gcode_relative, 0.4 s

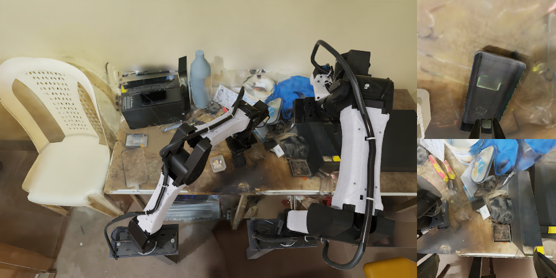R 269 -282 308, 47 -2 -88, -3 -100 1, 92. L 306 -111 43, 2 -3 -100, 36 -93 3, 10. Camera -127 27 845, 53 -2 -85, -5 -100 0

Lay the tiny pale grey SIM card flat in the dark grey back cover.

T2 G91 G1 X0.1 Y-0.1 Z-4.0 A0.0 B0.0 C0.1 S5.4
